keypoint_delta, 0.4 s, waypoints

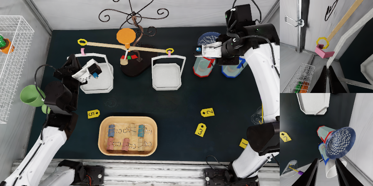R 261 633 417, 1 91 41, 2 -41 91, 40. L -278 578 388, -4 0 100, 34 94 1, 4. Camera 876, -6 92 39, 100 7 0

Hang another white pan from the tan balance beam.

R500500500500502496500498504 L495507507498498500501506501
